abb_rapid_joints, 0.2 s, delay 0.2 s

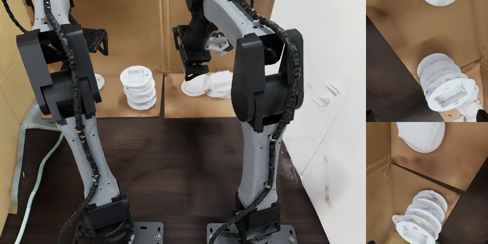R joints 18 107 102 -65 -10 91, 401 10 180, 27 28 -92, -90 -27 -35, 93. L joints 21 111 108 -80 18 -50, 382 238 176, 21 -25 -95, 91 -31 29, 92. Camera -251 2 709, 64 1 -76, 2 -100 0
T_ROB_R: MoveAbsJ [17.8,106.9,102.0,-64.5,-10.1,90.9], vmax, fine, tool0;
T_ROB_R: g_MoveTo 92.9;
T_ROB_L: MoveAbsJ [20.6,110.7,108.0,-80.4,17.6,-50.3], vmax, fine, tool0;
T_ROB_L: g_MoveTo 92.2;

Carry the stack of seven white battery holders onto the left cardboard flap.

Stop;
